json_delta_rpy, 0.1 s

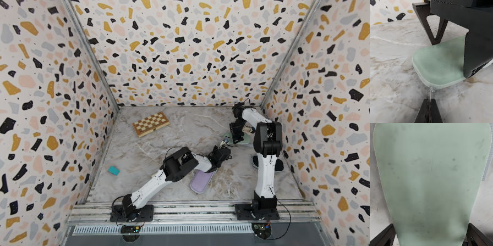R 433 -281 38, -3 0 -100, -100 2 3, 86. L 377 -212 21, 82 -46 -34, -48 -88 1, 3. Camera -145 62 870, 64 -2 -77, -1 -100 1

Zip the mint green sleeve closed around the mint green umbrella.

{"right": {"position": {"x": -0.4, "y": -0.1, "z": 0.1}, "rotation": {"roll": 0.1, "pitch": 0.4, "yaw": 4.1}, "grip": 0.48}, "left": {"position": {"x": -1.4, "y": 0.0, "z": -0.1}, "rotation": {"roll": -0.1, "pitch": 0.0, "yaw": -1.1}, "grip": 0.00}}
